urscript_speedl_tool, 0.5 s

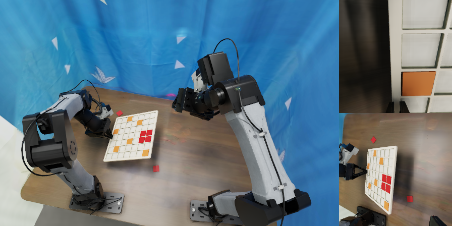R 58 509 351, -42 83 37, 89 45 1, 69. L -242 773 378, 43 90 -10, 90 -44 -8, 7. Camera 836, 2 84 55, 100 -2 0

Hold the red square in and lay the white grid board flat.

speedl(in_tool([-0.021, -0.095, 0.041, 0.19, -0.21, 0.12]), a=5) # right
rq_move(79) # right
speedl(in_tool([0.007, 0.093, 0.009, -0.45, -0.03, -0.04]), a=5) # left
rq_move(255) # left
